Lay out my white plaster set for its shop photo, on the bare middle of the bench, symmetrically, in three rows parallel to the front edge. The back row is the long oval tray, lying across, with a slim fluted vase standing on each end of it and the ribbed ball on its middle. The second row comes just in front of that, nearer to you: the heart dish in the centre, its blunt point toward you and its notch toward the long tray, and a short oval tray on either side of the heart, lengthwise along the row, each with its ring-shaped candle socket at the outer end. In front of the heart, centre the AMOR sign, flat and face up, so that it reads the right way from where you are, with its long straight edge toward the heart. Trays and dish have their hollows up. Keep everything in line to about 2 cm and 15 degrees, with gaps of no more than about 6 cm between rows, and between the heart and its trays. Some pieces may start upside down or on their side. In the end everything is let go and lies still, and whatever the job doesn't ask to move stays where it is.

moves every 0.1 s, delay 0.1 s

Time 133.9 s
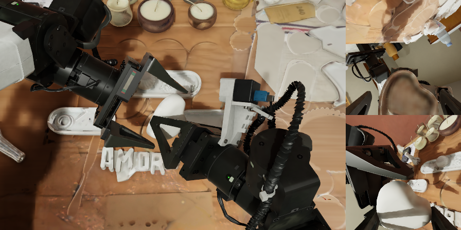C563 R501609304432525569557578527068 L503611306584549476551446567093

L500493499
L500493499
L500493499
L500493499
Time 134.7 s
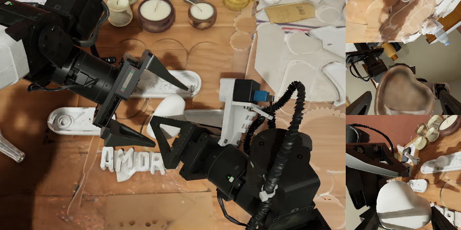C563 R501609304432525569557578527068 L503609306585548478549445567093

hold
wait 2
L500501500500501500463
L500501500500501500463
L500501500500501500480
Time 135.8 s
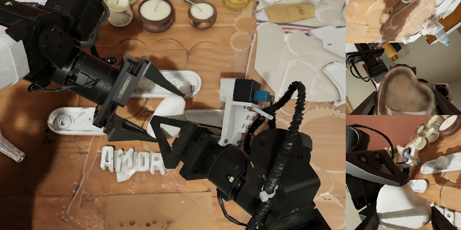C563 R501609304433525570557577528070 L503609306584549478550445567074

R500500501500500500517
hold
R503498496 L501500502
R508497492
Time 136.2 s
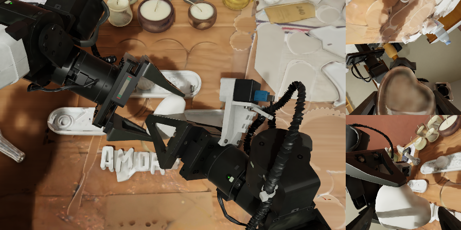C563 R501609304433525570557577528089 L503609306584549477550444565074

R517495485
R524497479499501498500
R530503483497506494500 L499503502498498505490
R532508489496510490500 L497506504498497510490
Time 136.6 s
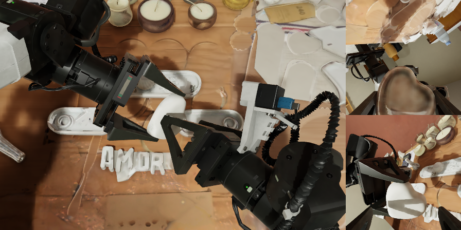C563 R508605301437520575558576529089 L503609306584549477550444566074

R533511498494513487500 L496512506497496517490
R534515504493516486500 L494517507497496522490
R535515508493519485500 L492521506496495526490
R538513511493521484500 L490524506497494529490
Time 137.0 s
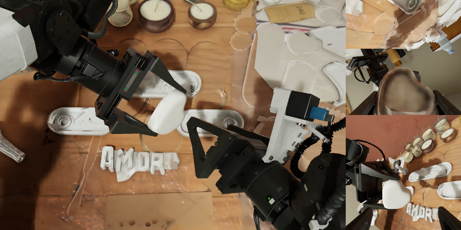C563 R517604300449526582568571520089 L503611309577560479556451567074

R541511514493523483500 L488525506497493530490
R543511516493524483500 L486525507498493531490
R544514516491524483500 L485525507500493531490
R545514516490524483500 L483525508501492532490
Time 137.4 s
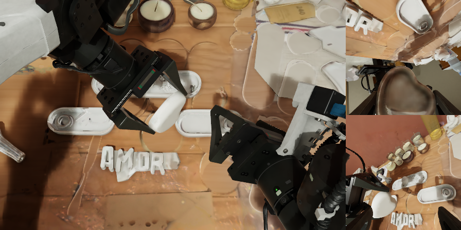C563 R526604304468533589578562505089 L502616311562576481564465569074

R546512515489524483500 L483524507502492532490
R546510515489524483500 L482523509503492532490
R546510513487524483500 L481523510505492532490
R547510512486524483500 L479523510506492532490
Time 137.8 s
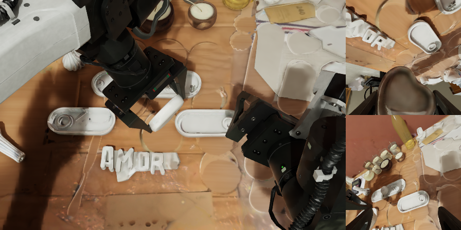C563 R538607309496544590585548480089 L500623315537592487569482570074

R547509512485523484500 L478522510508492532490
R548509510485523484505 L478521511509492532490
R547509509484522485505 L478520512511493531490
R546509507483521486500 L477519513513493531490
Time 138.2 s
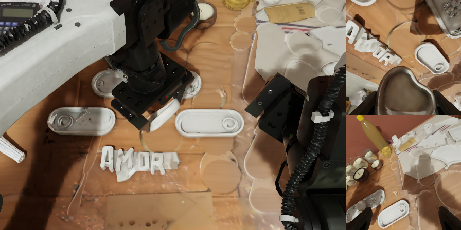C563 R550608315521554582584533457092 L498629317513599495569495572074

R539508504484518488500 L476517513514494531490
R533509501485514490500 L477515515516494531490
R522507496489510493500 L477514516518495530490
R515507494492506495500 L477513516519495530490
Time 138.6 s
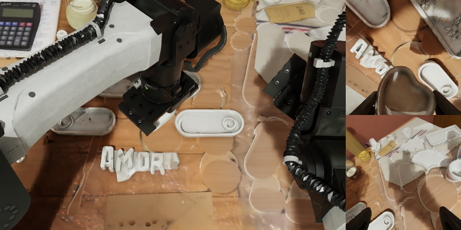C563 R560608319538560570578520441093 L495635320488599507568503573074

R509508492493504496500 L477513517520496529490
R507508493494503497500 L477514518521497528490
R507508493494503498500 L477515518523498528490
R506508494494503498500 L478517518524499527490
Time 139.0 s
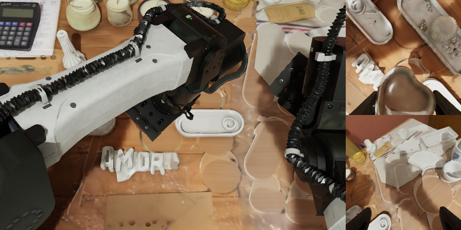C563 R561609319541561568577517439093 L493639323467592522566506574074

R505507495495502498500 L479519518525500526490
R504504497496501499500 L481520519526501525490
R502502498 L483521519526502522490
L485520518524502519490
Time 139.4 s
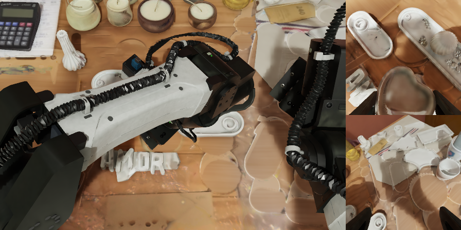C563 R562610317543563565576513436093 L489646326450578538567506574074

L487517516521502515490
L490509513517502512490
L491507510513501509490
L491506507510501508490
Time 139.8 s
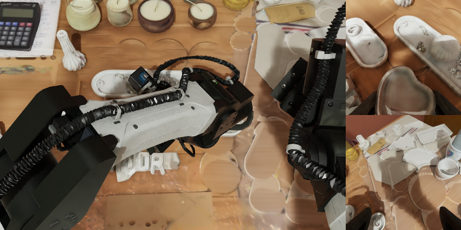C563 R563610317543564564576513436093 L488652329444567549568502574074

L490509504508501507490
L490510502506501508490
L490508502506501508490
L491507502506501508490
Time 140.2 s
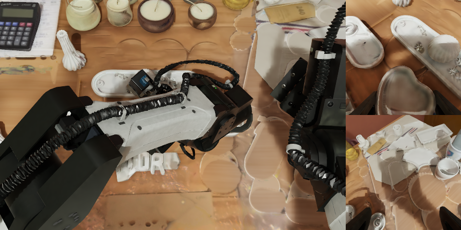C563 R563610317543564564576513436093 L488654330444565551568500574074

L490508502505501507490
L490508501505500507490
L489507501505500508490
L489504500505500508490
